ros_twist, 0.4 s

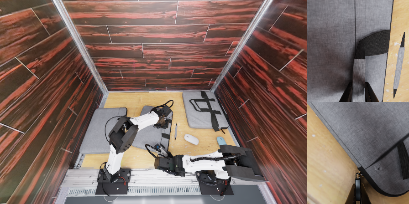R 93 7 15, 39 30 -87, 62 -78 1, 8. L 314 -22 44, 15 -26 -95, -25 -94 22, 18. Camera -46 59 801, 63 0 -78, -1 -100 -1

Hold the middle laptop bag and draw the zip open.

right_twist: {linear: {x: -0.016, y: -0.051, z: -0.002}, angular: {x: -0.03, y: 0.03, z: 0.13}}
right_gripper: {position: 0.000}
left_twist: {linear: {x: -0.001, y: 0.000, z: 0.000}, angular: {x: 0.00, y: 0.00, z: 0.00}}
left_gripper: {position: 0.000}
